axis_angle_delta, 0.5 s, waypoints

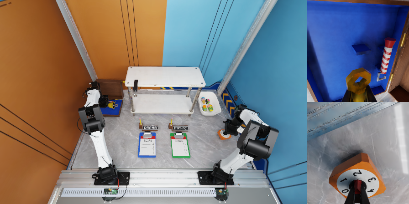R 267 -449 60, 3 -2 -100, -93 36 -3, 9. L 510 442 66, 32 -4 -95, 95 -4 32, 19. Camera -143 75 863, 65 -1 -76, -1 -100 1

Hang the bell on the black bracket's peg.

right position: -1.6 1.3 -1.5; rotation: 0.64 0.69 -0.35 1.6; gripper: 0.0
left position: -4.6 -5.2 7.0; rotation: 0.48 -0.61 -0.63 20.0; gripper: 0.0
